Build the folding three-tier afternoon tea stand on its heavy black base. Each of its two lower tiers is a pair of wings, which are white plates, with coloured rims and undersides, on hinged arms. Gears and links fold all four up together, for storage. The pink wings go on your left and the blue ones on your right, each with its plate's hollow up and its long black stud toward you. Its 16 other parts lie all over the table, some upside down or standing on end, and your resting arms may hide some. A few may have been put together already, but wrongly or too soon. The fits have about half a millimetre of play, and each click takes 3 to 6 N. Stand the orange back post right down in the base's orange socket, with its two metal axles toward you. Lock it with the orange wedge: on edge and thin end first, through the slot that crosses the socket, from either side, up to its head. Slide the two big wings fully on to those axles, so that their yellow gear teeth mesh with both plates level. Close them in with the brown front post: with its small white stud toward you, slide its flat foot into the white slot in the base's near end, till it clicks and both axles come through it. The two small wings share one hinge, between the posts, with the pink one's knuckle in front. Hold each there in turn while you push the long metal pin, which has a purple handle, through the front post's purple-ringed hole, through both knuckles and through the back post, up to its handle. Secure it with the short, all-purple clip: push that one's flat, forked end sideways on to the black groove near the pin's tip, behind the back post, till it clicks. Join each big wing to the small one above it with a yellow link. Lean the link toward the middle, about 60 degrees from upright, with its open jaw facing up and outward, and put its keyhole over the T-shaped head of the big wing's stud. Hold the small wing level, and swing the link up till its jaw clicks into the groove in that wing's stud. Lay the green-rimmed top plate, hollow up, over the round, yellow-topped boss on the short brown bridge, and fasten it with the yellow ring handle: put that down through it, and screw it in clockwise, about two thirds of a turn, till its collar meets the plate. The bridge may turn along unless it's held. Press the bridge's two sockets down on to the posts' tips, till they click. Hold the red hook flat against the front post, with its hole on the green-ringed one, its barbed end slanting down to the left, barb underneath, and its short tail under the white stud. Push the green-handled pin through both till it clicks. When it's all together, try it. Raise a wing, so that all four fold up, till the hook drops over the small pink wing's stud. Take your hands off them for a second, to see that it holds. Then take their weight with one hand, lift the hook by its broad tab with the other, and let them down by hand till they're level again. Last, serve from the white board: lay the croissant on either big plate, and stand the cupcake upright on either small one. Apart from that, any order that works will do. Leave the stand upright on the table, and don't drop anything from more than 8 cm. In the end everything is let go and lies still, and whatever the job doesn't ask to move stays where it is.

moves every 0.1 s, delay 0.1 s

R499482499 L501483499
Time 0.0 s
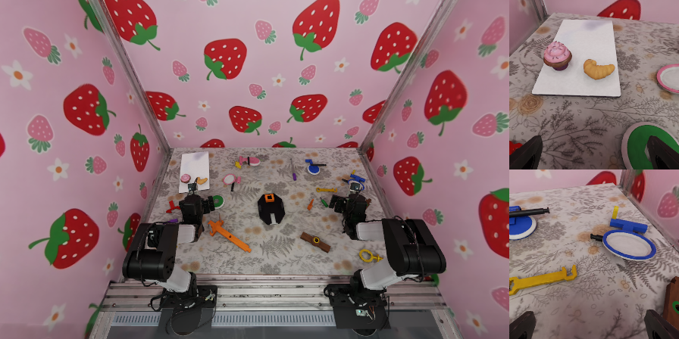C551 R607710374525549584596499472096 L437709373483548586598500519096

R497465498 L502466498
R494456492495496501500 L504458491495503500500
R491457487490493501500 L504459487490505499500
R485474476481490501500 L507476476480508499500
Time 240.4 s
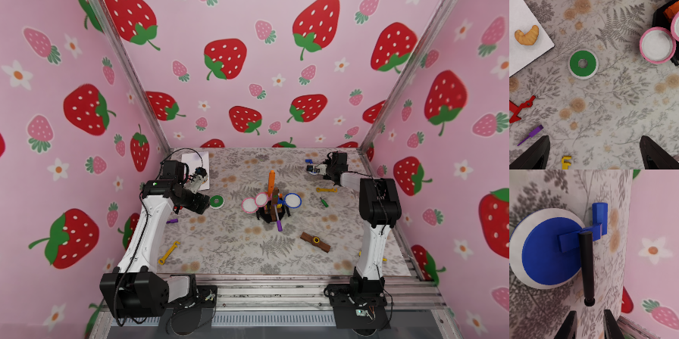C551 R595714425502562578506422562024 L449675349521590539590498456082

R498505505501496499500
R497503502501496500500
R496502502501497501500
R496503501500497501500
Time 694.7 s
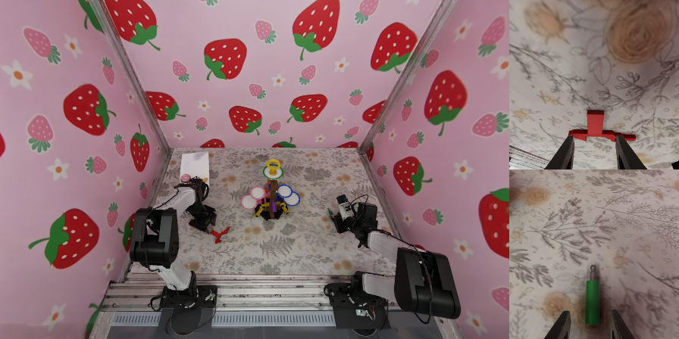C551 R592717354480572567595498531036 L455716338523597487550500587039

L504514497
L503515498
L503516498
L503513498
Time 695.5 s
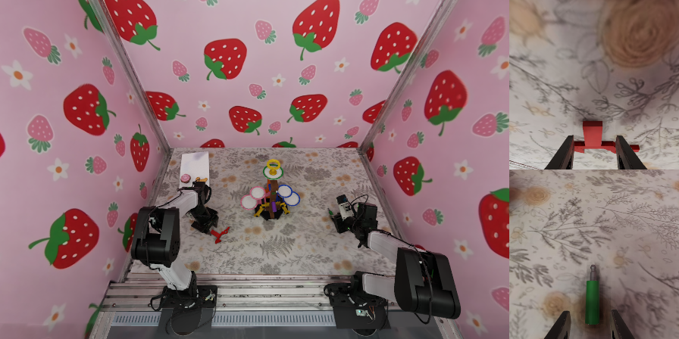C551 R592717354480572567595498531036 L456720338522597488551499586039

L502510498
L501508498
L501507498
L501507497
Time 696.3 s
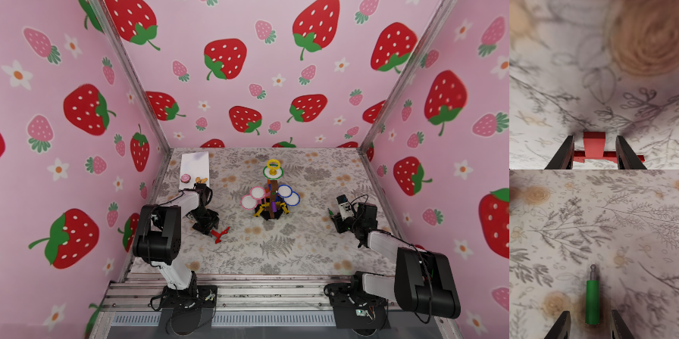C551 R592717354480572566595498531036 L456723337522597487550500586039

hold
hold
L500500499500501500462
L500500499500501500462
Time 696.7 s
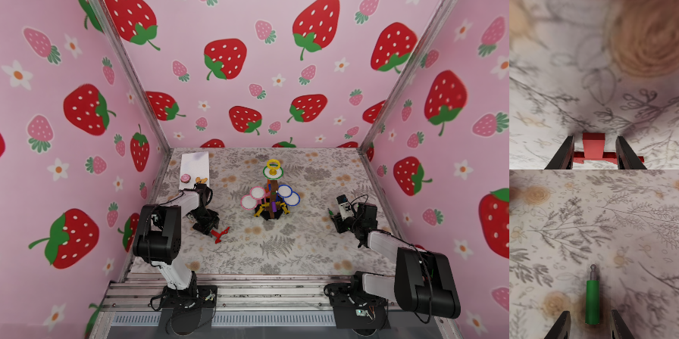C551 R592717354480572566595498531036 L456723337522597487550500587028

L500500499500501500484
L500500499500500500484
L500500500500500500484
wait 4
L501488500
L502477500
L509469502507502502490
L516463507516503505490
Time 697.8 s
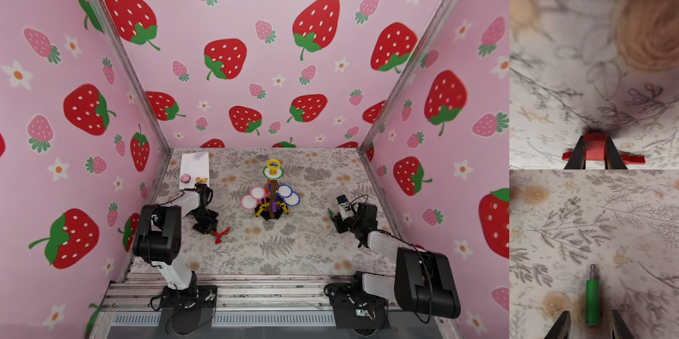C551 R592717354480572566595498531036 L457721336522596485551501586017

L522463509522504507490
L523468508524503509490
L520474510525501510490
L519475513526500510490
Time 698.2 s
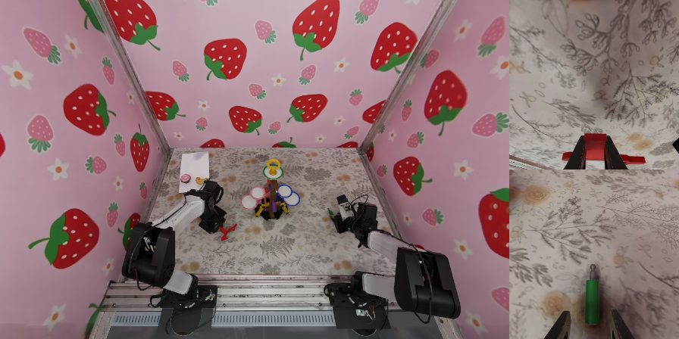C551 R592717354480572566595498531036 L467711336518598503559487580017

L519473518528499510490
L520471520529498509490
L520470521530498509490
L519468521531498508490
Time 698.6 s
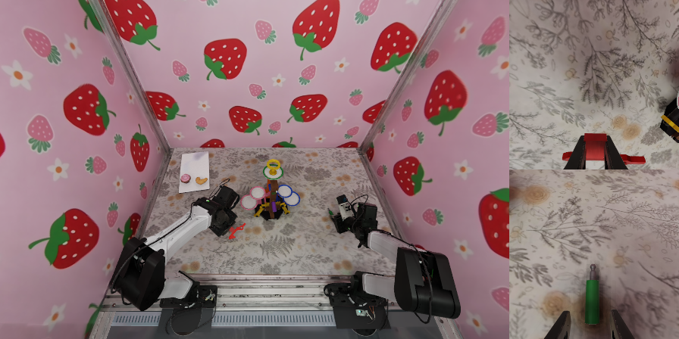C551 R592717354480572566595498531036 L476705337511597524566475571017

L519466522532498508490
L519465522532498508490
L520463523533498507490
L520461524533498506490
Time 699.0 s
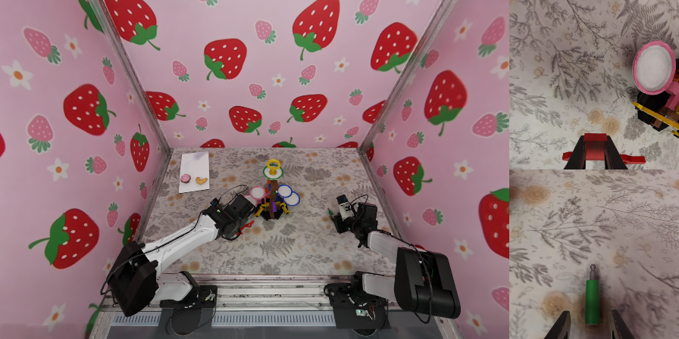C551 R592717354480572566595498531036 L485699338505589546573465559017

L521458524534498506490
L522457524534498505490
L524456523534498505490
L525454523535498505490
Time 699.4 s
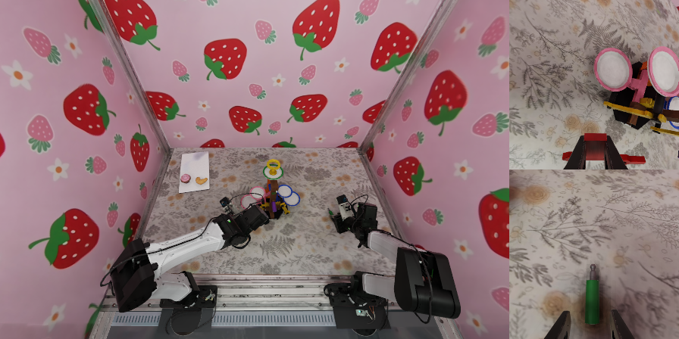C551 R592717354480572566595498531036 L493693340502575566579458544017

L526452523535499505490
L527449522535500504490
L527448521535500504490
L528448519535500504490
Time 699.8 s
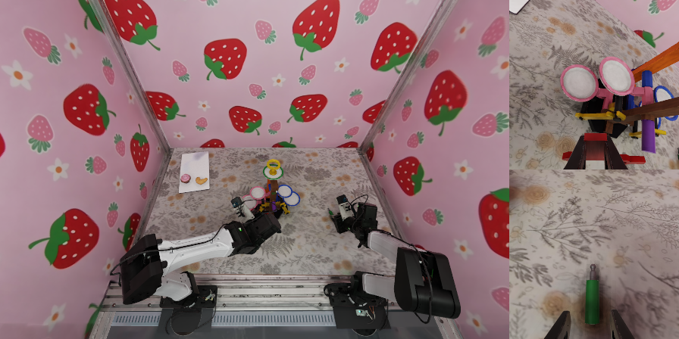C551 R592717354480572566595498531036 L502686343502555584585455527017

L522453519531499504490
L516459520527498503490
L507465520520497501490
L502471518514496498490
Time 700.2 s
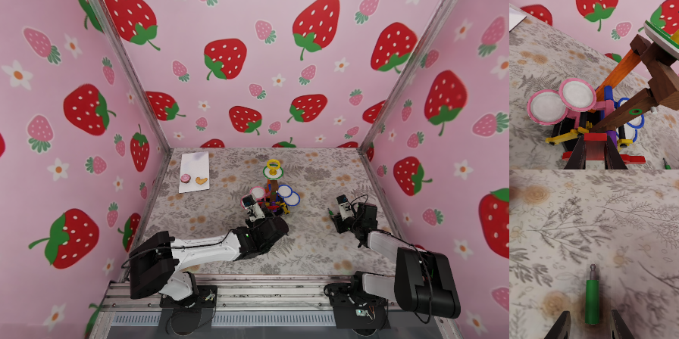C551 R592717354480572566595498531036 L510678347505533594589455511017

L498476516510496497490
L495481516507495497490
L494485516506496498490
L495487513505496498490
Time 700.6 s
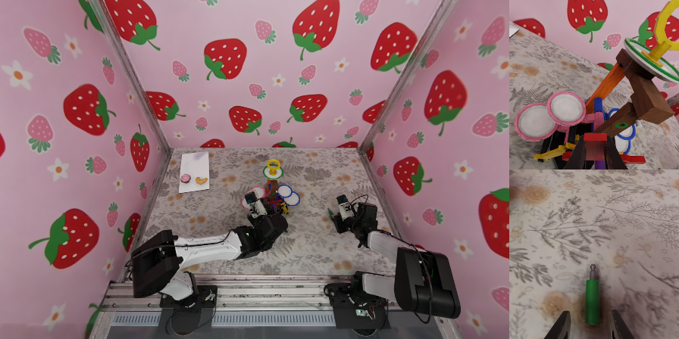C551 R592717354480572566595498531036 L511675350505527596589455508017

L496487510504497497490
L498488507504497497490
L498489506504498497490
L498489506504498496490
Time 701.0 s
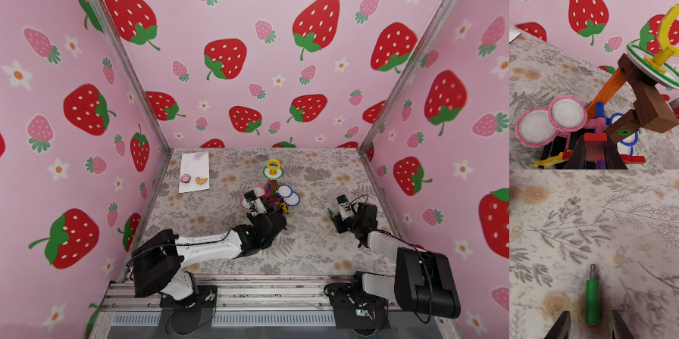C551 R592717354480572566595498531036 L510675352504526596589456509017

L498489506503498496490
L498491505503498497490
L498493503502498498490
L499494502
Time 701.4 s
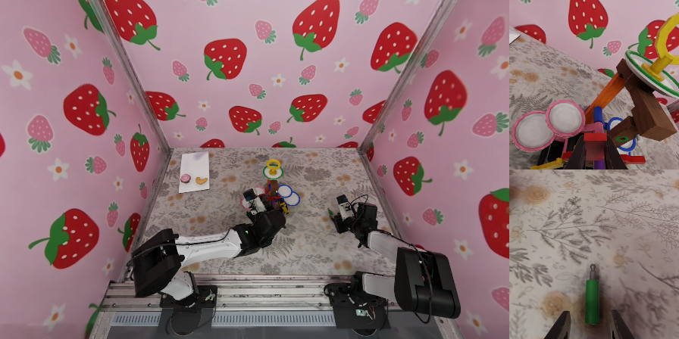C551 R592717354480572566595498531036 L510673353503524597588454509017

L499495501
L499496501
L499496501
L499497500
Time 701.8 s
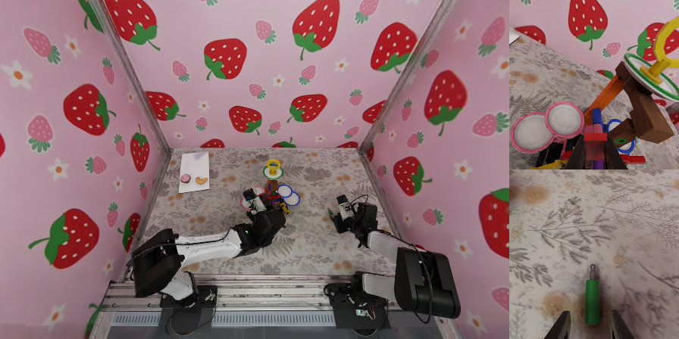C551 R592717354480572566595498531036 L510673353503524597588453509017

L500497500
L500497500
L501498500
hold
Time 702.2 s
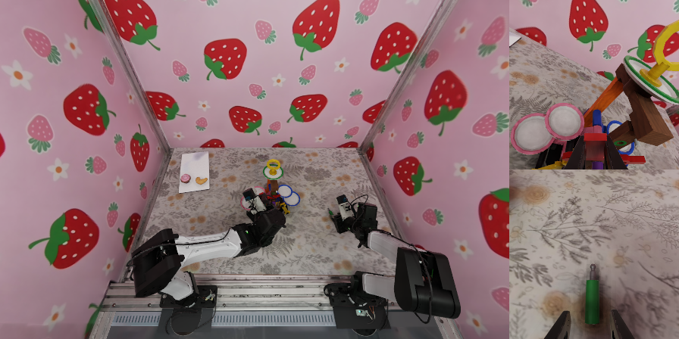C551 R592717354480572566595498531036 L510672353502523597588453509017

hold
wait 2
R499504504
R499508507500500501500
R499508508
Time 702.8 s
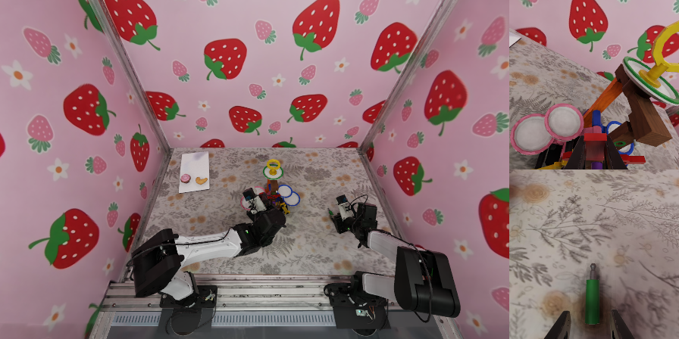C551 R592719354480573565595499531036 L510672353502523597588453509017

R499504511503501501500
R498499512505501501500
R498500512504501501500
R498501511503501501500
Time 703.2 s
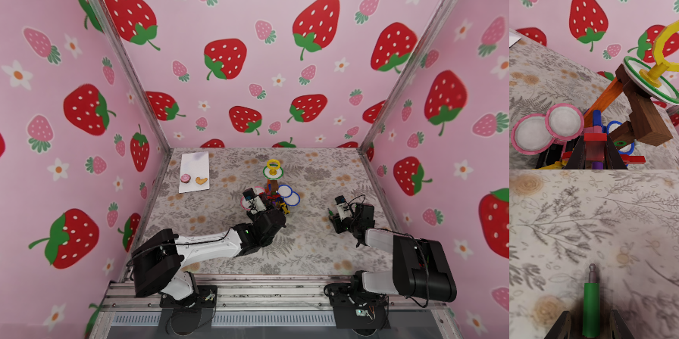C551 R592722355479573565595499531036 L510672353502523597588453509017

R498501512503501500500
R498500511503500500500
R498500508
R499500504
